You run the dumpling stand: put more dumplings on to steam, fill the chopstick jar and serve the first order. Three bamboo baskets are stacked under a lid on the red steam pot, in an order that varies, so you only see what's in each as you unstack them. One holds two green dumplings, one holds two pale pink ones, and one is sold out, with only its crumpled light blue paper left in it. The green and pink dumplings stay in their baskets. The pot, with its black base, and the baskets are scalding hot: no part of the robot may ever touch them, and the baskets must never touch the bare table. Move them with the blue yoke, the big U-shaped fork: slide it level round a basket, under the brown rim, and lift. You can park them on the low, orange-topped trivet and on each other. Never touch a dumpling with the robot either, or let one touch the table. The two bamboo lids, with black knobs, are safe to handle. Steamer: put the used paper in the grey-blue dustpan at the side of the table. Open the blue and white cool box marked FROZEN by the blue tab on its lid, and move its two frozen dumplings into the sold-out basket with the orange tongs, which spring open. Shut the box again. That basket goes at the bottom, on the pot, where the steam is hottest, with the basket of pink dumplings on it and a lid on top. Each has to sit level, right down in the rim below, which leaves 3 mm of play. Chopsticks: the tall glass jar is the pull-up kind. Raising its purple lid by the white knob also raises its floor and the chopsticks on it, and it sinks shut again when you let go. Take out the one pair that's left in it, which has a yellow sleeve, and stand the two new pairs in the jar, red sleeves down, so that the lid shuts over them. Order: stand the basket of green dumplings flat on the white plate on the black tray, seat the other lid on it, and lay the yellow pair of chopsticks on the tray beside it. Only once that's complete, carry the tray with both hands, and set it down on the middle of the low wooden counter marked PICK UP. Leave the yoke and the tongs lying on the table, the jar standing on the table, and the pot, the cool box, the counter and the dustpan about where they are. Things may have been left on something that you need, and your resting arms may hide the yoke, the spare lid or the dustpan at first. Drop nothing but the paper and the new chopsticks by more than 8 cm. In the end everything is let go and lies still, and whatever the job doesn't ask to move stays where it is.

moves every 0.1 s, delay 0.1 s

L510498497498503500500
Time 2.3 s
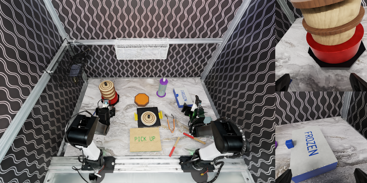C552 R598700376519527594598506479092 L435708375477537590596523515092

L520497494497507499500
L532493491495511499500
L541490489495513498500
L539493488494513498500
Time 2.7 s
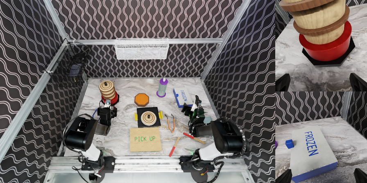C552 R598700376519527594598506479092 L441707374483540590597523508092

L539496487492513498500
L540496488491513499500
L545492489492514498500
L533492493495510498500
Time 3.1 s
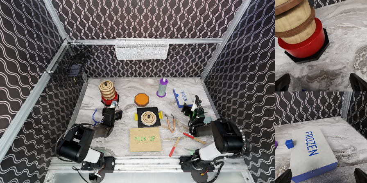C552 R598700376519527594598506479092 L454706369497546588597522492092

L532492492494510498460
L534493490493511498460
L543488490493514497472
L534487493496511497492
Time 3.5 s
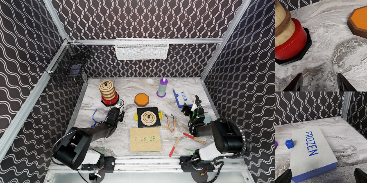C552 R598700376519527594598506479092 L464705366508553585595521478051

L533489492495510497500
L536490490494511498500
L545486489494514497500
L535485493496510497500
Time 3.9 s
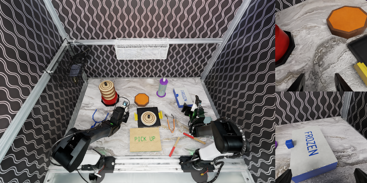C552 R598700376519527594598506479092 L476703363519558580592518465046

L533487492495510497500
L535490489494511498500
L544488487493514497500
L534490491495511498500
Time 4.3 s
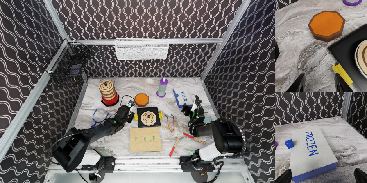C552 R598700376519527594598506479092 L486700360529561574588515454046

L534493490493511498500
L536494488492512499500
L544491487492514498500
L535492490494511498500
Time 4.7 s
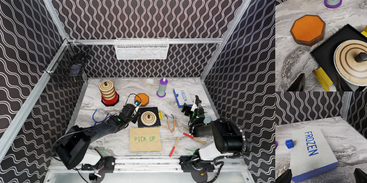C552 R598700376519527594598506479092 L497698358538564566581511443046

L530493490494510498500
L527495490494509499500
L529493490495509499500
L527492492496508498500
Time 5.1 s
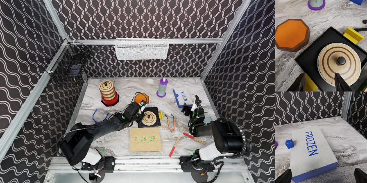C552 R598700376519527594598506479092 L506696355545567558575507434046

L521493493496507498500
L516494495497505498500
L513497496498504499500
L513500497498504499500
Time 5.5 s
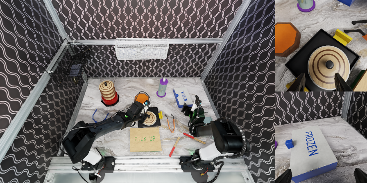C552 R598700376519527594598506479092 L512696353549569553571504430046

L512502498498504499500
L512502499499503498500
L513500499500503498500
L512498500501503497500
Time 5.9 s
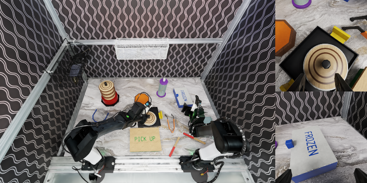C552 R598700376519527594598506479092 L513698352549571550569503428046

L511495501501503497500
L509493502501502497500
L509493502501502497500
L508493503501501497500
